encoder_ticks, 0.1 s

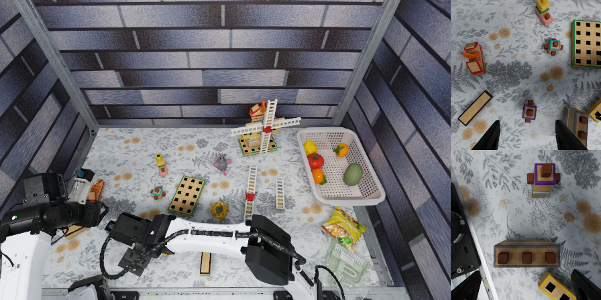R joints 77 119 101 -43 4 7, 129 198 108, 17 45 -87, 93 -35 0, 92. L joints 17 51 57 -65 15 23, 218 322 197, 55 -11 -83, -19 -98 1, 57. Camera -120 -59 874, 64 0 -77, 0 -100 0
2925,3405,3201,1560,2096,2123,92,2237,2628,2698,1311,2224,2306,57

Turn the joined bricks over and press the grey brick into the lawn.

2920,3420,3191,1590,2093,2119,93,2235,2628,2699,1311,2222,2303,57
